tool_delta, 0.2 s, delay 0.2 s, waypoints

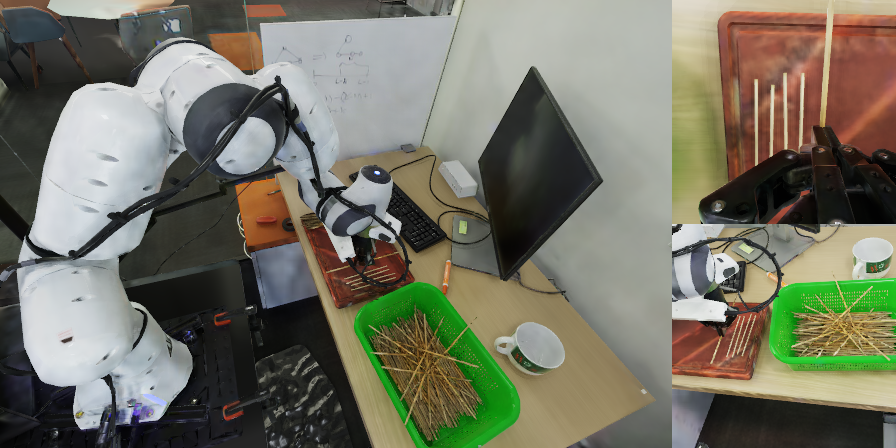R 112 790 569, -2 100 2, -36 -2 93, 3. Camera 875, 4 74 67, 100 -6 0

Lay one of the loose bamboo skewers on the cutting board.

R491504529502499500497
